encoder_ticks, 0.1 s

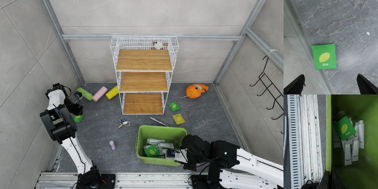R joints 66 48 46 -58 -6 -19, 70 -105 160, 11 50 -86, 99 -8 8, 3. L joints 30 122 103 -64 6 49, 390 509 86, 16 -4 -99, -33 -94 -2, 87. Camera -129 59 883, 65 1 -76, 1 -100 0
2795,2592,2569,1389,1982,1826,3,2388,3433,3222,1316,2115,2609,87

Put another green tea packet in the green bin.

2795,2592,2569,1389,1982,1826,0,2402,3474,3263,1289,2110,2598,88
